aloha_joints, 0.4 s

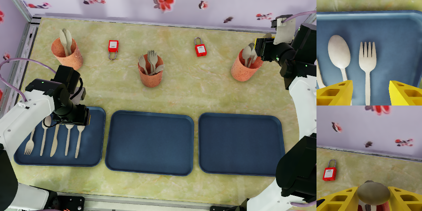R joints -8 110 91 -17 -18 -11, 551 -348 208, 81 17 -56, 19 -98 -1, 31. L joints -10 95 63 -58 1 -9, 278 260 67, -1 -2 -100, 2 -100 2, 39. Camera 57 -23 879, 34 1 -94, 7 -100 1
[-0.171, 1.658, 1.102, -1.016, 0.017, -0.164, 0.42, -0.142, 1.920, 1.586, -0.289, -0.309, -0.199, 0.33]

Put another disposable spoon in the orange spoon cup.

[-0.174, 1.654, 1.098, -1.005, 0.008, -0.165, 0.43, -0.132, 1.985, 1.565, -0.306, -0.310, -0.207, 0.00]
